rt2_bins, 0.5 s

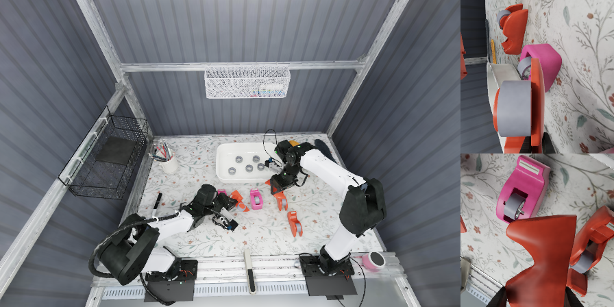R 270 -137 144, -12 26 -96, 46 -84 -29, 46. L 243 50 92, 37 -76 -53, -26 46 -85, 9. Camera -121 66 886, 63 0 -77, -2 -100 -1

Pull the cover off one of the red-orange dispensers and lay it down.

0 133 84 115 111 121 115 255 128 128 128 128 128 128 255
